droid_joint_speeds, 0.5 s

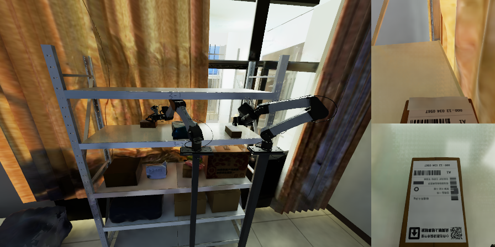R joints 59 41 23 -33 42 41, 198 -120 125, 81 6 -58, 6 -100 -2, 91. L joints 27 149 101 38 -60 -7, 475 641 89, 4 99 -9, 100 -4 -3, 92. Camera -731 337 449, 94 -4 -33, -4 -100 1

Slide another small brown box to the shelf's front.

[0.00, 0.00, 0.00, 0.00, 0.00, 0.00, 0.00, -0.01, 0.00, 0.00, -0.03, -0.02, -0.02, 0.00]
